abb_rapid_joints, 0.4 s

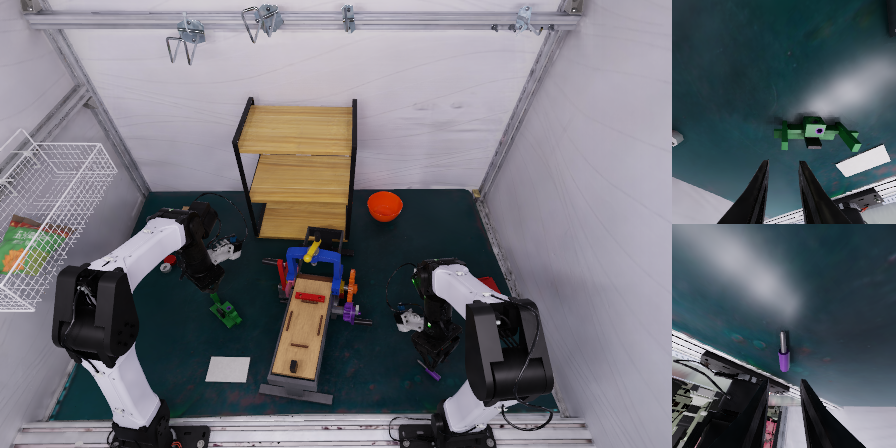R joints 5 91 53 -76 3 -34, 155 -299 50, -40 -9 -91, 60 -78 -19, 33. L joints -9 106 84 -68 0 32, 338 255 87, 0 1 -100, -66 -75 -1, 31. Camera -139 -67 873, 66 0 -75, -1 -100 0
T_ROB_R: MoveAbsJ [5.2,91.0,52.7,-75.8,2.7,-34.3], vmax, fine, tool0;
T_ROB_R: g_MoveTo 33.1;
T_ROB_L: MoveAbsJ [-9.1,106.4,83.7,-67.6,-0.4,32.0], vmax, fine, tool0;
T_ROB_L: g_MoveTo 31.4;

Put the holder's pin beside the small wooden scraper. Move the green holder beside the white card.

T_ROB_R: MoveAbsJ [6.8,92.0,46.5,-68.2,3.6,-34.9], vmax, fine, tool0;
T_ROB_R: g_MoveTo 34.0;
T_ROB_L: MoveAbsJ [-8.9,108.7,78.3,-60.4,0.1,32.4], vmax, fine, tool0;
T_ROB_L: g_MoveTo 31.7;
